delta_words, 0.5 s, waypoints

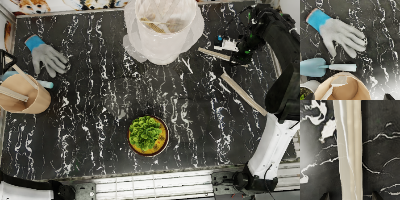R 339 733 359, -10 100 2, 33 1 94, 45. L -430 498 249, 12 89 45, 98 -3 -19, 75. Camera 746, -1 97 24, 100 1 0

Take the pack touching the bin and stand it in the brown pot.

R down 15 near 2 tipnear 1 ccw 1 tipright 2 close 45 L right 46 up 17 near 27 tipaway 7 cw 7 tipright 6 open 1
